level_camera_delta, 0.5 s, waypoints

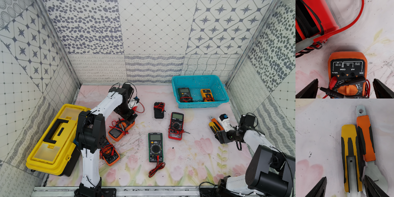R 435 837 406, -16 88 46, 95 1 30, 62. L -126 816 508, 5 100 6, 78 0 -63, 92. Camera 889, 0 78 63, 100 -1 0

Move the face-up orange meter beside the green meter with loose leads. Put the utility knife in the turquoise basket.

R501531516501492500499 L509549507500501500501
